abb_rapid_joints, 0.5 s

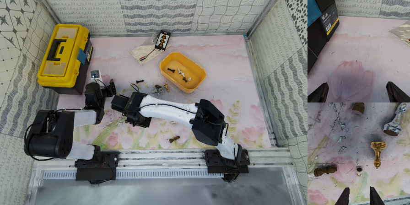R joints 67 126 105 -68 1 84, 163 94 64, 0 1 -100, -28 -96 -1, 28. L joints -6 89 21 43 -11 -3, 378 293 76, 89 7 -44, 8 -100 0, 84. Camera -36 24 838, 36 1 -93, -1 -100 -2
T_ROB_R: MoveAbsJ [67.5,126.2,105.3,-67.9,0.6,83.6], vmax, fine, tool0;
T_ROB_R: g_MoveTo 28.1;
T_ROB_L: MoveAbsJ [-6.2,89.4,20.5,43.1,-10.6,-3.3], vmax, fine, tool0;
T_ROB_L: g_MoveTo 84.2;

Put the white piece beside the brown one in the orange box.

T_ROB_R: MoveAbsJ [69.1,127.8,104.6,-66.8,1.2,86.1], vmax, fine, tool0;
T_ROB_R: g_MoveTo 28.3;
